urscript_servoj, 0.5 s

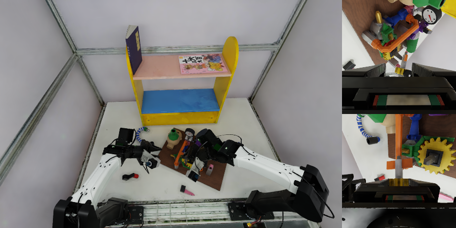R joints 47 78 56 -32 -19 -104, 207 -13 155, 17 63 -76, -34 -69 -64, 35. L joints -11 68 46 -36 51 109, 233 126 176, 19 -82 -54, 61 -33 72, 38. Camera -118 62 877, 65 -1 -76, -3 -100 -2
servoj([0.8120, 1.3558, 0.9811, -0.5529, -0.3253, -1.8220]) # right
rq_move(158) # right
servoj([-0.1907, 1.1820, 0.8016, -0.6329, 0.8822, 1.8959]) # left
rq_move(151) # left

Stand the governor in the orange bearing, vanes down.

servoj([0.8151, 1.3834, 0.9858, -0.5302, -0.3583, -1.8301]) # right
rq_move(190) # right
servoj([-0.3817, 1.3529, 0.7943, -0.3454, 0.9207, 1.8908]) # left
rq_move(153) # left
